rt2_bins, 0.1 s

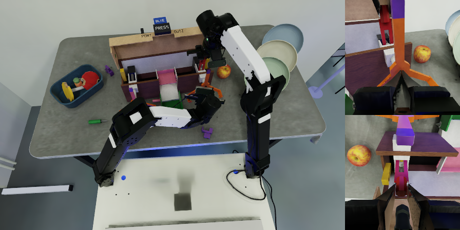R 451 -128 208, 38 5 -93, -13 99 0, 18. L 352 -137 118, 94 -22 -27, -23 -97 -1, 0. Camera -150 31 819, 47 -1 -88, -5 -100 -1

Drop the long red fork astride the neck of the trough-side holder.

0 128 128 126 128 128 128 255 128 128 128 128 128 128 255
